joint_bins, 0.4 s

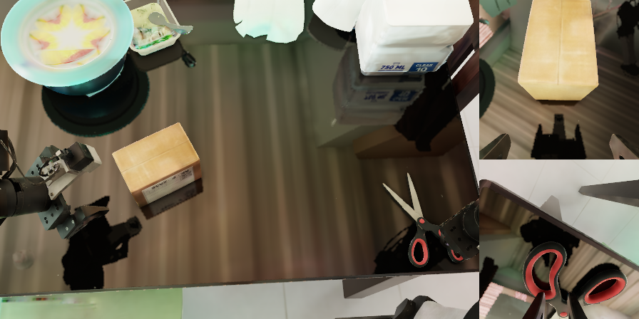R joints -38 80 44 -55 0 111, 164 -431 38, -1 2 -100, -51 86 2, 22. L joints 0 73 41 -33 40 54, 269 212 99, 32 -63 -71, -88 -47 1, 92. Camera -4 -4 858, 38 -5 -92, -6 -100 4

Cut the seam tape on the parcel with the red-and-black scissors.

128 127 128 128 128 129 62 128 128 128 128 128 128 255
